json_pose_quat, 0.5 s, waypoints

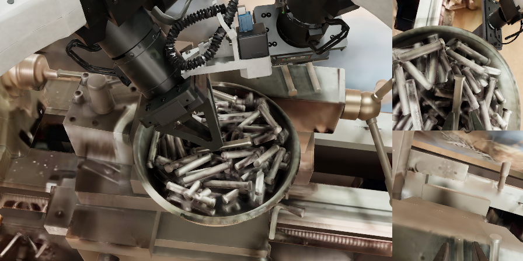R 376 -150 209, 31 4 -95, 14 -99 0, 23. L 232 -49 237, -30 -56 -77, -93 0 36, 14. Camera -65 -38 683, 56 1 -83, 0 -100 -2
{"right": {"position": [0.376, -0.150, 0.209], "rotation": [0.009, -0.985, -0.068, -0.160], "gripper": 0.023}, "left": {"position": [0.232, -0.049, 0.237], "rotation": [0.327, 0.701, -0.629, 0.081], "gripper": 0.014}}

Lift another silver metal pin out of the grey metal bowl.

{"right": {"position": [0.376, -0.150, 0.227], "rotation": [0.009, -0.985, -0.064, -0.163], "gripper": 0.024}, "left": {"position": [0.232, -0.049, 0.217], "rotation": [0.327, 0.709, -0.623, 0.052]}}
